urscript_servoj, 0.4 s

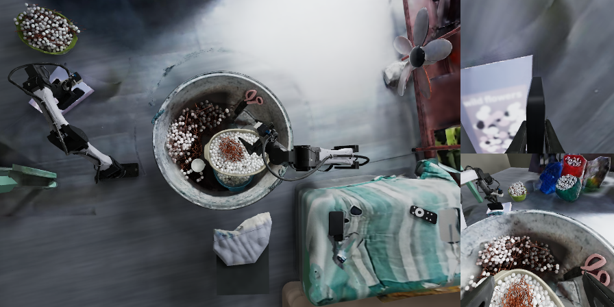R joints 87 84 109 -53 38 26, 124 -131 454, 65 67 -37, 67 -73 -13, 89. L joints 28 118 113 -84 12 80, 369 650 158, 11 -17 -98, -79 -61 2, 17. Camera 6 -1 1635, 3 -4 -100, -6 -100 4
servoj([1.5147, 1.4630, 1.9047, -0.9319, 0.6612, 0.4522]) # right
rq_move(9) # right
servoj([0.4814, 2.0613, 1.9647, -1.4631, 0.2125, 1.3916]) # left
rq_move(209) # left

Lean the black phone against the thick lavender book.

servoj([1.5130, 1.4629, 1.9106, -0.9332, 0.6640, 0.4557]) # right
rq_move(6) # right
servoj([0.4964, 2.1085, 1.9809, -1.4838, 0.2281, 1.4479]) # left
rq_move(255) # left
